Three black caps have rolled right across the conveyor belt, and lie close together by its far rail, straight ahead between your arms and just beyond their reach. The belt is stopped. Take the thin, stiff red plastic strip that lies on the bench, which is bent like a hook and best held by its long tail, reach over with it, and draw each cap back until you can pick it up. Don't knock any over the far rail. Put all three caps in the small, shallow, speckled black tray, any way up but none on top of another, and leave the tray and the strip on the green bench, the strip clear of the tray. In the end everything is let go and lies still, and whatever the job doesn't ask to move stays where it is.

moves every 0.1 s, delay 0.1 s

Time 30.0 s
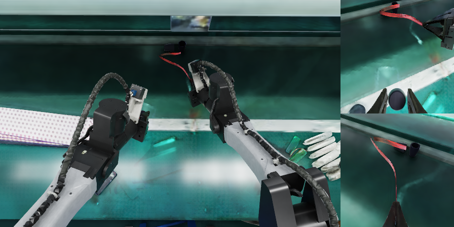C570 R512655341464553577589494546001 L477639300530566569592500460030

R483490520501513500500 L465483481504484499490
R481489520501512500500 L465482482505484499490
R482492522501513499500 L463484480504483499490
R480494529501515499500 L457488472503481499490
R483497519500512499500 L465487479503484500490
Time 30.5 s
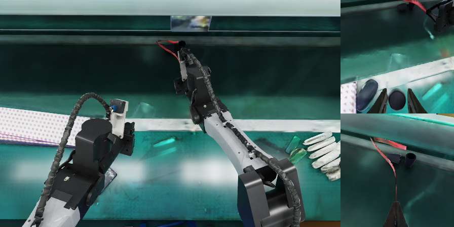C570 R505653352479551583595492529001 L466638290519565574597500476030

R481505517499510499500 L464489477503484500490
R481510520498510499500 L462492474501483500490
R478511528499511499500 L456496467500481500490
R484512518498508499500 L464494475501484500490
R492511503496504498500 L464497474501484501490
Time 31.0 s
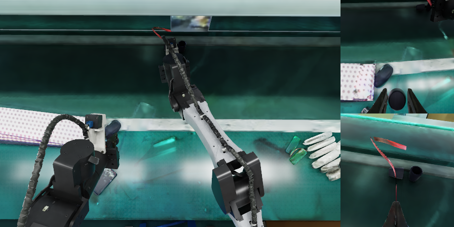C570 R496654365491547588598491515001 L455636280507563577600500492030

R500509494494502497500 L462501471500484501490
R502498497497501499500 L457505465499483501490
R500493499 L465501473500486501490
R499492500 L467505474500487501490
R498492500 L467512473499488501490
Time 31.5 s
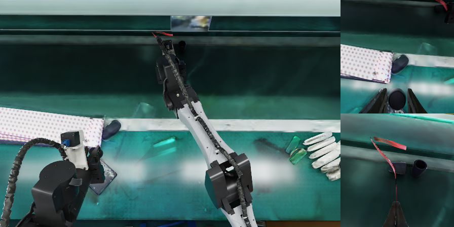C570 R495659364495552585599490512001 L445636271496562578600500506030

R498492501 L464516470499488501490
R498492501 L470511475500490501490
R498494501 L478511482500492501490
R498499500 L485513488500494501490
L487514490501495501490
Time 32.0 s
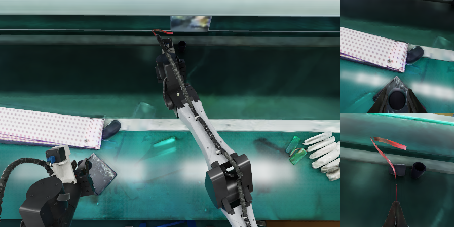C570 R495657364495551586599490512001 L436642262488564576599500515030

L488511492502496501490
L489505495503496501490
L490501497504496501490
L492500498504497501490
L491501497504497501490
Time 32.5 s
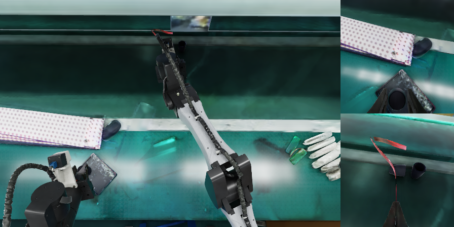C570 R495657364495551586599490512001 L434648260486565575598500518030

L491502497503497501490
L492501497503497501490
L494498498503498501490
L495497499503498501490
L495496499502498501490
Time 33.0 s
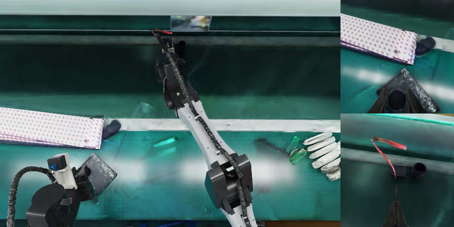C570 R495657364494551586599490513001 L433650259485564575598500519030

L495497498
L495497498
L495497498
L496498498
L497499498
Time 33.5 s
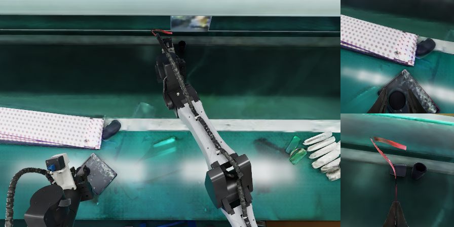C570 R495657364494551586599490513001 L433650259485563576598500520030

L498501498
L498501499
hold
hold
hold
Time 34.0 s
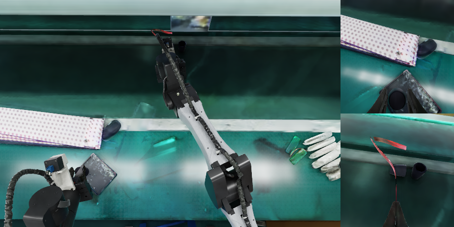C570 R495657364494551586599490513001 L432649259483563576598501521030

hold
R500512500 L499511500
R500523500 L498521500
R499532499 L498525501
R499539499 L500520503
R499537499 L502510506503501499490
R499531500501500499500 L502510503
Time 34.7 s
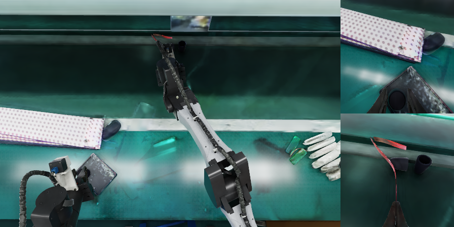C570 R495665364494552585599490513001 L431656258482562576598502522030

R499521500 L502511500
R498514500 L502511498
R499509496501501500500 L502511496497502499514
R499505492499502500500 L503512496496502499509
R498499485498504502500 L503509496496502499507
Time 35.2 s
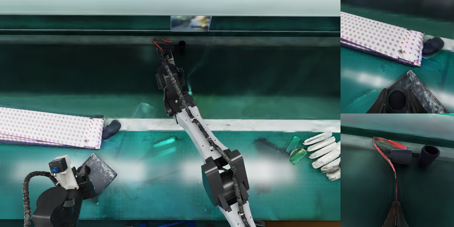C570 R495670365494549587599491512001 L431657259482560578598501522035

R497494478495505503500 L504501498498502499500
R493493467493510505500 L503485500
R488492460493513507500 L503473501
R487492454494515506500 L507463514500503499500
R489492450496515505500 L510461525500505499500
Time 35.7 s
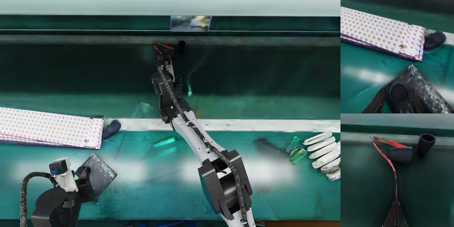C570 R493670357499552585600496504001 L431655258482562576598502521039

R495492460497513503500 L510475521498505499500
R502492461499510502500 L509489513497505499500
R508491459500508501500 L508498506497504499500
R511491463499506500500 L507498506498504499500
R509492461500504499500 L508493512500504499506
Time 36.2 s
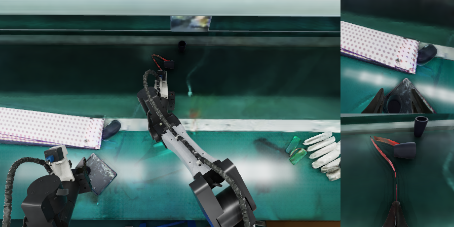C570 R490670341505555584600499494001 L431648264484564575598502519039

R507492459501503500500 L509489518501504499506
R507492465 L509488517501504499500
R506494466 L510488521502505499500
R506495467 L511488523502505499500
R507497467 L513487529501506499506
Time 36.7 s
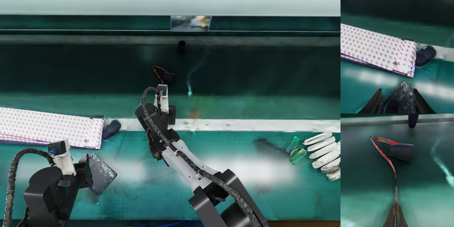C570 R491670329506554584600500493001 L432648267485566574598503517044

R506498468498502498500 L514484534502507499506
R502499479495502496500 L517483538503508498506
R500501486492502494500 L518484538502509498500
R495501494489502493500 L519486540502509499506
R489501500489501492500 L520485542502510499505
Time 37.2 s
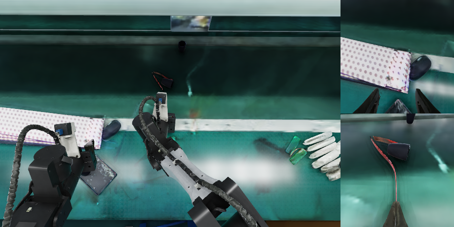C570 R490670323508556583600498492001 L434646279489567573599503512053

R487498504492501493500 L521485543501510499507
R490499503493502494500 L521486544501510499505
R497489500494502494500 L522487544500511499507
R501475500495502495500 L523490543499511499505
R505475499497502496500 L519493530499509499500
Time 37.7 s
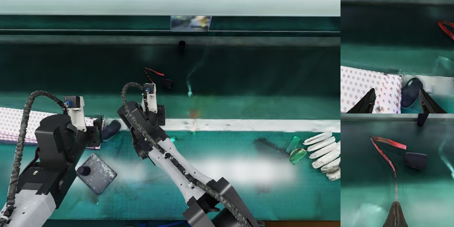C570 R482666327509561579600494494001 L438643296496567574600503503064

R514471500498501497500 L520494529498509499506
R524467500499499497500 L521494531497510499506
R525464501 L520494531498509499500
R534460505503497500500 L522496529498509499500
R542461509505495502500 L524500525497510499500
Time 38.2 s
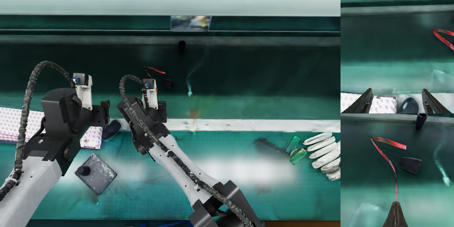C570 R485661327510563577599490496001 L442640309502568574600503495071

R547468510506493502500 L527502528497510499500
R547470513507491503500 L530503529497511499500
R543470515508490503500 L531504528497511498500
R539468514509489503500 L532505527497511498500
R525467511509490503500 L526504519498508498500
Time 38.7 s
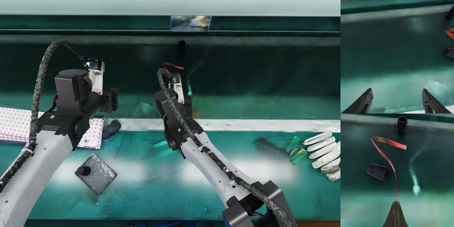C570 R504660330505564577599490502001 L448641321508569572599503485071

R525467510509490503500 L528506517497508499500
R528468510509489504500 L531506518497508499500
R536469510509489503500 L536506523498509499500
R529470509509492503500 L530506516498508499500
R531468510509491503500 L533508512497508499500
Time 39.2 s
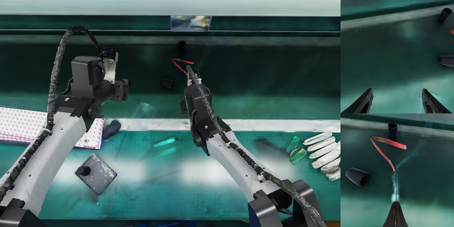C570 R517658334496562579599492511001 L456643330514570570597503478071

R530469508509490502500 L535508512497507499500
R534469508509488502500 L541507515498507498500
R527470506509491502500 L535507510498506498500
R516470503508493502500 L538509506497505498500
R501472499507495501500 L541509506497503499500
